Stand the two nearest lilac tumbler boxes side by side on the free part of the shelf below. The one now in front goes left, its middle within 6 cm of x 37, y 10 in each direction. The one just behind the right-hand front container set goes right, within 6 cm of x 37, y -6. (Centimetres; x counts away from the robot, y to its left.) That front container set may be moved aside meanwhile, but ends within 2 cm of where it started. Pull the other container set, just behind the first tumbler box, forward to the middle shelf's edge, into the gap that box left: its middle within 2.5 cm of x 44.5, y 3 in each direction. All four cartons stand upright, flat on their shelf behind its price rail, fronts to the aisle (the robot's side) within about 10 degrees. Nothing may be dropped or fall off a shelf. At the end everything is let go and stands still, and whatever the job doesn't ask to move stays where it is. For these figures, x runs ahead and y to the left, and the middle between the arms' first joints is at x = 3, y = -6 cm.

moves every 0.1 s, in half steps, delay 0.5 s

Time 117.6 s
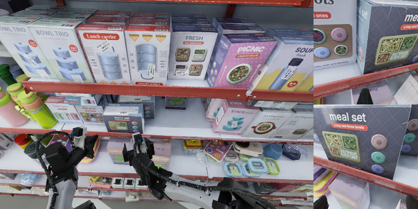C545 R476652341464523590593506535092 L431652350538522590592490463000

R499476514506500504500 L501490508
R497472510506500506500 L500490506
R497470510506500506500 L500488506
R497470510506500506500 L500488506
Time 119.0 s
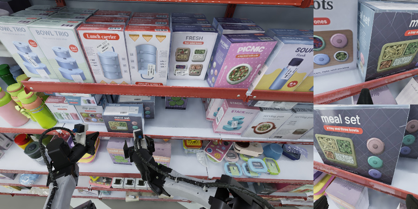C545 R477652345465524591594507534092 L431651353538522590592491463000

R496474506506500506500
R496474506506500504500
R496474506506500504500
R498478506506500504500
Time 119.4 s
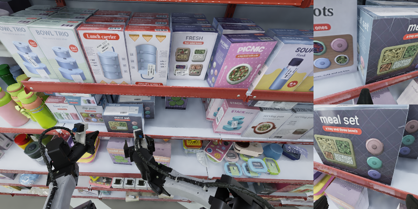C545 R477652345465524591594507534092 L431650353538521590592492462000

R500484504
R500484504
R500486504
R500486504
R500486504
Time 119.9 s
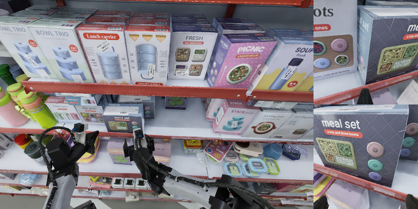C545 R477651346465523591594507534092 L431650353538521590592492462000

R500486504
R497484510504496502500 L497496510500498500500
R493480517502492502500 L493492519502494500500
R495476540502492502500 L497486540504492502500
R495476559502490502500 L498482556506492502500
R494488573502494500500 L502484572504494502500
R492496575 L502488578504494502500
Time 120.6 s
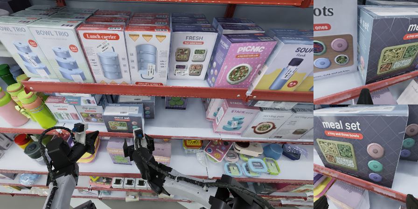C545 R477651346465522591594507534092 L431650353538521590592492463000

R476498558502492500500 L513490563504498502500
R467492543502490502500 L524494546502502500500
R451486516504484504500 L538494521502508498500
R442482496504478506500 L547494506502512496500
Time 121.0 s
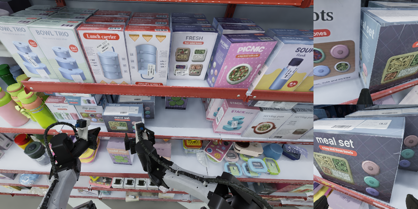C545 R477647353463521591593509535092 L432650360537521590593492464000

R457484483504478506500 L558494496500514496500
R464484475502476506500 L575492490500518496500
R494486472502474506500 L601490486502520496500
R517486467502474506500 L623486482502522494500
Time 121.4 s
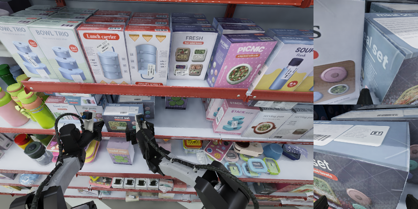C545 R476648364463522590593509536092 L435650369539522590592491462000

R511486459502470506500 L615486477502522494500
R509484455502466506500 L612484475504520494500
R506484453502462506500 L610482475506516494500
R516484453504460506500 L618478475508518495500
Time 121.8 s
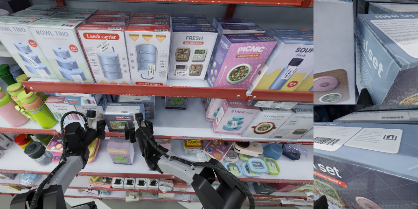C545 R476648365463522590593509536093 L438650371536523591593492465000

R521484454504460506500 L624476474508518493500
R514482453504458504500 L620476475510518493500
R514482453504458504500 L621474477510518493500
R488480455504458506500 L595474483510516493500
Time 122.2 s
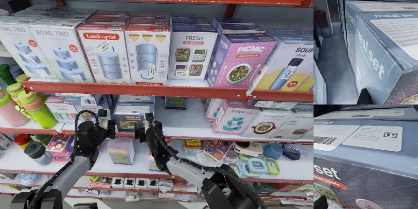C545 R488648366466523591594508533093 L451650371537524590593491464000

R488480455506458506500 L597470484510518493500
R493480456506456506500 L605468486510518493500
R513480457506458506500 L625468482510520493500
R495478458506460506500 L609466482509520491500
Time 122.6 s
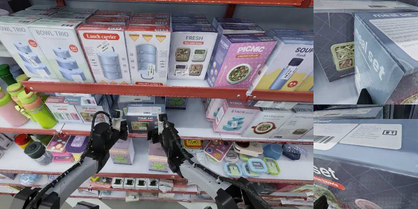C545 R503649365467524591594509532093 L466650369538525589592491463000

R489478457508458505500 L605466482509520491500
R491478459508458505500 L607466482509520491500
R509476459510460505500 L625464480509522489500
R493476462510462505500 L611464479509524489500
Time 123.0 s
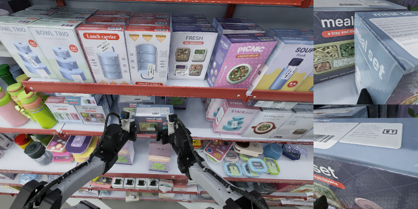C545 R514649363465525590594510533093 L477650368538525589593492463000

R489476467510460505500 L609464482509522489500
R488474471510460505500 L605464484509522489500
R494472472512462505500 L611462483509524489500
R474472474512464503500 L593462481509524487500
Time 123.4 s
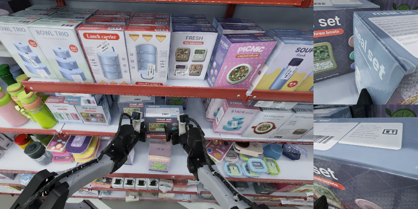C545 R525649363466525590594510533093 L488651368538525589592493462000

R462472479512462503500 L581464484509522487500
R459472483512462503500 L575462486509522487500
R463472487512464503500 L579462486509522487500
R461472489512466503500 L579464484507524489500
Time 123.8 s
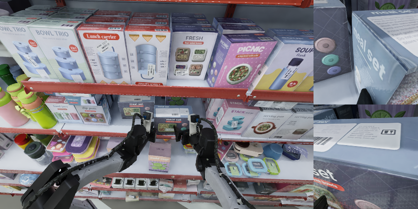C545 R536649362467525591594512531093 L499651367540525588592493460000

R459472489510466503500 L575462480507524487500
R451472488510466503500 L569464479507524487500
R451472490510468503500 L566464477507526487500
R453472490510468503500 L567464479507526489500
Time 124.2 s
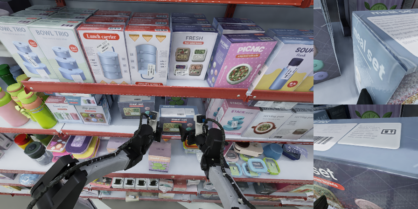C545 R542649362467525591594512531093 L505651368540525588591494460000

R457472491510470503500 L569462479507526489500
R457472493510470503500 L571464478507526489500
R453472492510470503500 L564464477507526489500
R447472490510470503500 L560466475507524487500
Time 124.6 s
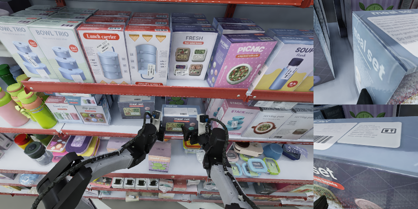C545 R545649363467524591594512531093 L508651369541525588591493460000

R445472488510468503500 L556466474507524489500
R445472488510468503500 L556466474507524489500
R445472486510468503500 L556466474507524489500
R445472486510468503500 L556466476507524487500
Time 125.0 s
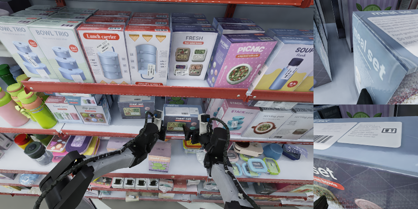C545 R547649364468524592595512530093 L510651370541525588591493459000

R445472486510468503500 L556466476507524487500
R445472486510468503500 L556466476507524489500
R453474488510470503500 L546466478507520489500
R461474487510472501500 L539468483509518489500
R481482485510478501500 L515476489507508491500
R503488486508486499500 L492484495508498493500
R516492469506494500500 L476488478508494495500
R529496454504502498500 L461494461506490500500
R518498442504514496500 L449494442502492502514
R505508439502526496500 L441492436498492502507
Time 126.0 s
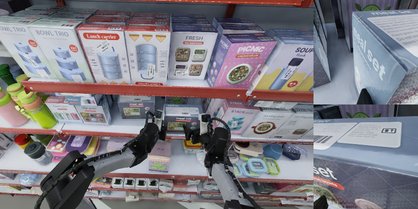C545 R547649364467524591594512531093 L510651370541525588591493459000

R473518460500532498500 L422496454494494504511
R455522483500538500500 L409508471491494509505
R474526500496536502500 L425522486489494511505
R484524505498540502500 L423530494487494511511
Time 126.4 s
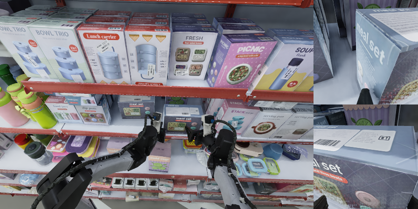C545 R549645360465519592594510534093 L508651366540523589591494460001

R483516507502542502500 L425532492485498511511
R468512504504536502500 L423530492485498511506
R464514505504534504500 L423522492487498511511
R471516508504536504500 L429524491487500511511
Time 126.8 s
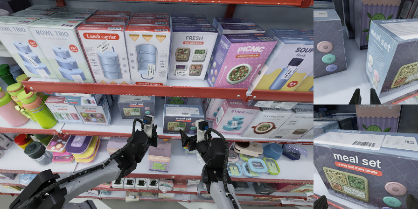C545 R539643353469515594595505531093 L498645359538521590593492463013

R467514509506534504500 L429530491487500511505
R463510511506534504500 L431532493487500511510
R463500515508534505500 L435530493487502511510
R455490519511532507500 L435528495487502511505
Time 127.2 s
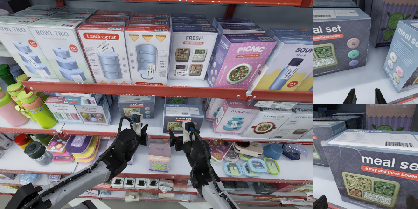C545 R528644354477514596597503523093 L486644360533524591594492468026

R483480517513530507500 L457530491489504509500
R481484515511526507500 L461526493491504509509
R473490516508524505500 L460524495490504507509
R445500518506520504500 L444520498490500507505
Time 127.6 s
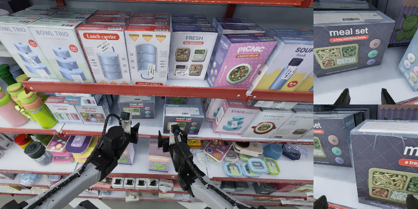C545 R515649355483515597599501517093 L474643361529526592596492472041

R461502515504518504500 L454516498492500507500
R470504526502516502500 L464510507494500504505
R477500534502514502500 L469504516496500504505
R471502538502512502500 L468500525
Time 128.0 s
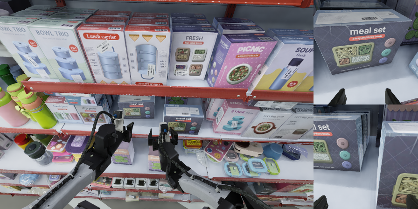C545 R506649357490512599599500510093 L466643363527528592596493474050

R483506537500508502500 L478498532498500504500
R499506538500508500500 L490498531
R511502537500506500500 L498498530
R513504535 L496494526502502502500
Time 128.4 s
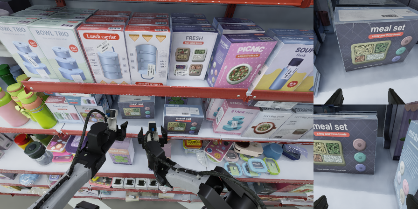C545 R495650360492511599600499508093 L458644364524530592597493477056

R512506531 L496488522
R510506521 L495486516
R512506519 L495488516
R515506519498506500500 L495492514
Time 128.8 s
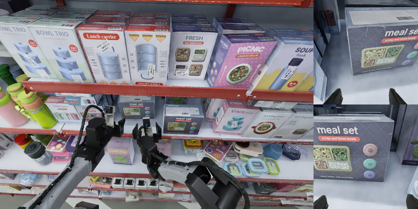C545 R489650366492510599600499508093 L455644369522533592598493479057

R518506523498508498500 L495496516502500504500
R518508525498508498500 L497496516
R515510519498508498500 L495492514
R515514513496508498500 L495492508
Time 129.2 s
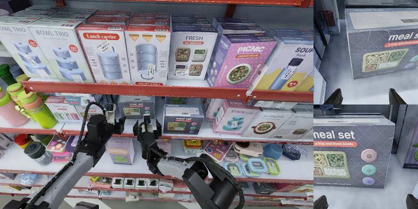C545 R490650370493510599600500507093 L455644372522533592598493479057

R515514507496506496500 L494492504
R514512505498506498500 L494494504
R514512505496506496500 L494494504
R514512505496506498500 L494492504
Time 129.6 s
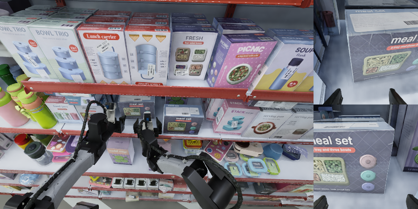C545 R490649372494509599600501506093 L455644374522533592598493479057

R514512505496506498500 L494494504
R514512505496506498500 L494494504
R514514505496506496500 L494494502
R514512505496506496500 L494494504
R514512505498506496500 L494494504
R512512505498506498500 L494494502
R512512505498504498500 L494494502
R510510503 L494494502
R510510503 L494494504
R510510503 L494494504
R510510503 L494494502
R510510503 L494494502
R510510503 L494496502
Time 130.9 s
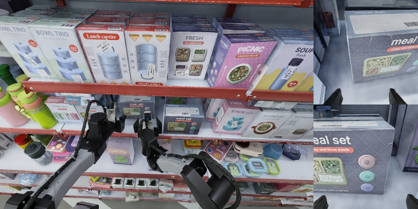C545 R491649373494509599600501506093 L455644375522533592598493479057

R510510503 L494496502
R510508503 L494496502
R506506502 L494496502
R504504500 L494496502
R504504498 L496496502
R504504498
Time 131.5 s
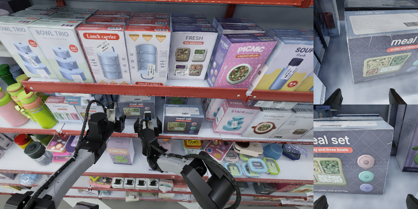C545 R491649373495509599600501505093 L455644375522533592598494479057

R504504498
R504504500
R501504508498498498500 L501496510
R495504516498494498500 L501494516500498500500
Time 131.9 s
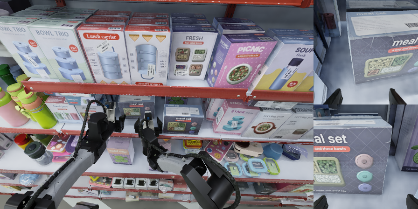C545 R491650374495510599600500505093 L454644375521533592598495479057

R493504537498490498500 L507492536
R488500553498488500500 L510494549500502500500
R485498559498484500500 L516496555500510496500
R480500558498478500500 L518500551500518494500
R477502544498472498500 L521500536499526492500
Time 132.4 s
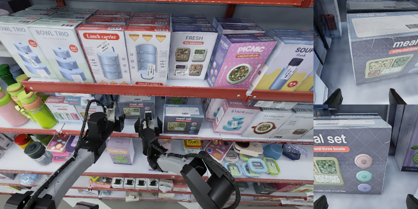C545 R492650374495510599600500505093 L454643376521532592598495479057

R474504532498468498500 L526498524499532490500
R469502516498468498500 L533498511499532490500
R465500509500470498500 L537498505499530490500
R454500500500474500500 L546498498501528492500
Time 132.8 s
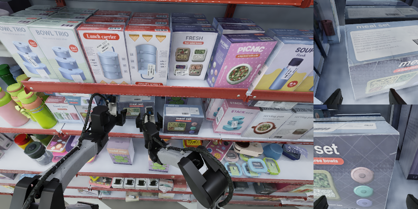C545 R492649383491510599600502509093 L455642384523532592597494478057

R445500490500476500500 L550496492502524494500
R444498482500480500500 L559496481500526494500
R438494473500478500500 L564496473500528494500
R438486457500480500500 L565496455499530492500
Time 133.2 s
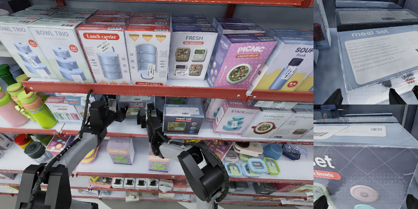C545 R490650388479510597598503521093 L457642389534532588594490467057

R439480441500480500500 L565498437497532492500
R444476420500484500500 L564500415497534492500
R446470402500484500500 L562500399495534490500
R449468392502484502500 L560502391495536490500
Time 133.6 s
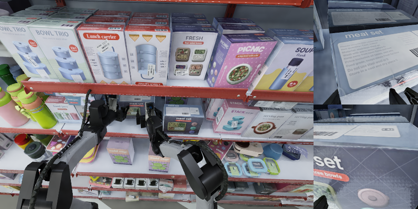C545 R488650389474510596597503525093 L458642389539531587592488463057

R452464397504486506500 L560502395495536490500
R453464415507484508500 L561502411495536490500
R454462427507484508500 L560502421495536490500
R453460435509482509500 L559502429495536490500
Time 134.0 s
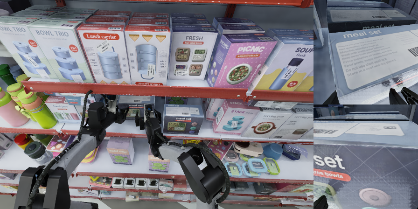C545 R487650385477512597597502523093 L458642384539531587592488462058

R453460435509480509500 L557502431497534490500
R451458442509480509500 L555502436497534490500
R452458446509478509500 L556502440497534490500
R452458454509478511500 L556500450497532490500
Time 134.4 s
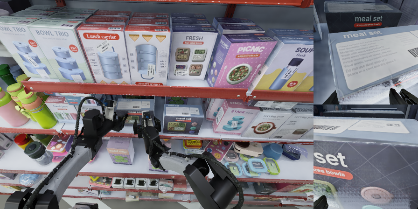C545 R487651373480514597598500520093 L458642374541531586591488461058

R450456456509476511500 L554500452499532492500
R448458456509476511500 L554498452499532492500
R446456452509474511500 L554498450499532492500
R446456452509474511500 L552496452499532492500
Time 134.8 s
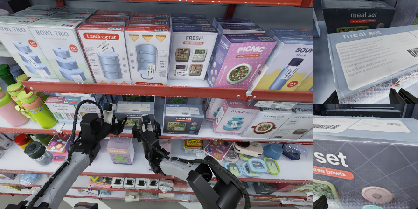C545 R487651368482515597598499519093 L458642369543531585590487460058

R447456458509474511500 L553498456499532492500
R447456464509474511500 L555498460501532492500
R449456466509474511500 L555500462501532492500
R449456466509474511500 L555498464501532492500
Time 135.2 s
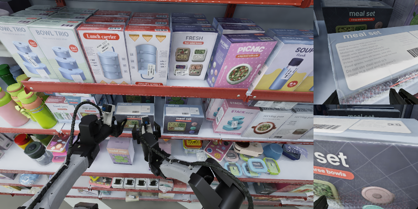C545 R487651366482515597598499518093 L458642367543531585590487459058

R447458468509474511500 L556498466501532492500
R447456468511474511500 L556498466501532492500
R447456468511474511500 L556498466501532492500
R447456468509474511500 L556498466501532492500
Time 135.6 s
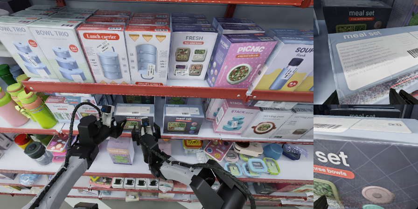C545 R487651364482515597598499519093 L458642366543531585590486459058

R456458471511478511500 L548498468501530492500
R464458475511482511500 L540498471502528494500
R486462479511490509500 L520502474500520496500
R507466481509498507500 L498504480500512498500
R519466466508504505500 L487504465496506498500
R531468456506510504500 L478506448492502501500
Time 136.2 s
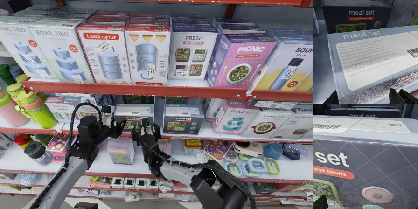C545 R487651364482515597598499519093 L458642366543531585590486459058

R531466433504512500500 L478504423488500501511
R534468423502514498500 L481512409482498501511
R533480429498514494500 L490528417478500502506
R533486437498514494500 L492530422478498500518
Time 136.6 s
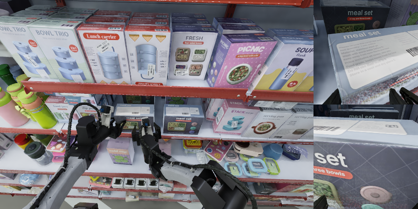C545 R487650364482515597598499519093 L457641365546531584589486457058

R532494447496512494500 L493532434478498500518
R530498450496510494500 L493526440482498499509
R527496454496510496500 L494520448484498501500
R523500462496508496500 L497518458486500499500
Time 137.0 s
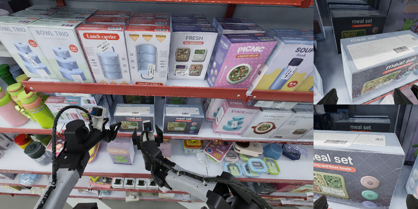C545 R489643354483510598599500517093 L453634356543527586590489458068

R515496463498504498500 L497502464494500500507
R511490459500502502500 L495482464500498500507
R509492467 L498484472
R512500479 L500492480
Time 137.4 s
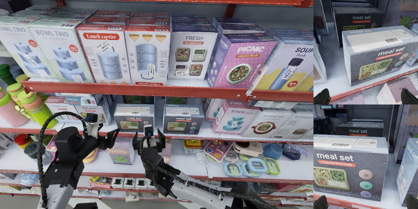C545 R492639346487510599599500513093 L451632347541530586591488461086

R513510491 L503510488
R512514493 L503522492490502499500
R511512491 L504520494492502499500
R509512491 L504518494492502499500
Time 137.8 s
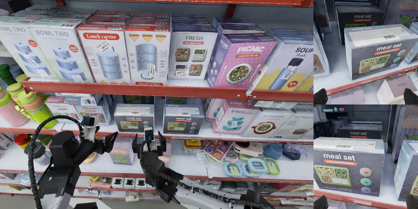C545 R492636341487509599599500513093 L449630342539529587592489462092

R509512491 L504518494492502499500
R509512491 L504518494492502499500
R509512491 L504518494492502499500
R509512491 L504518494492502499500
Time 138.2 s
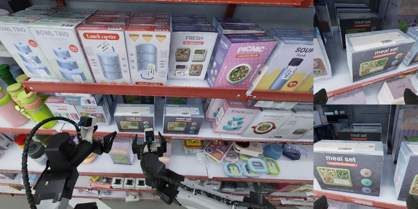C545 R492635340487508599599501513093 L449627341539527588592490462092

R508508493 L504516494494502498500
R506502496 L504512496
L502510498
L502508498
L502508498
L502508498
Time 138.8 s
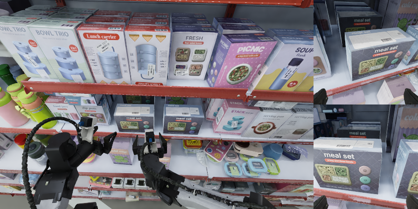C545 R493636340488509599599500512093 L449628341539528588592489462092

L502508498
L502508498
L502508498
L500508498
L500506498
L500504500
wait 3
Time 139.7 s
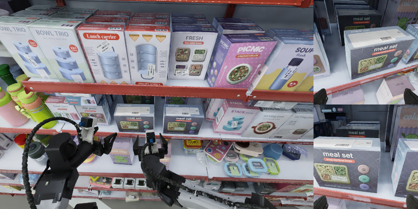C545 R493636339488509599599501512093 L449629340540529587592489462092

hold
hold
hold
hold
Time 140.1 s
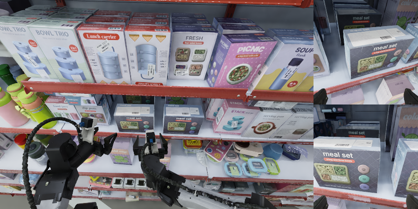C545 R493636339488509599599501512093 L449629340540529587592489462092

hold
hold
hold
hold
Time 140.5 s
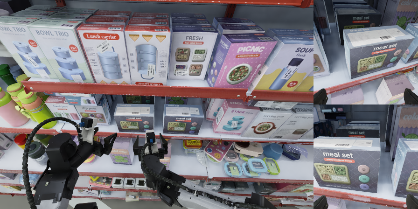C545 R493636339488509599599501512093 L449629340540529587592489462092

hold
hold
hold
hold
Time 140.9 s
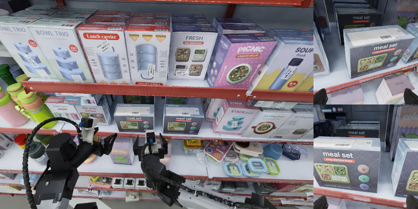C545 R493636339488509599599501512093 L449629340540529587592489462092

done
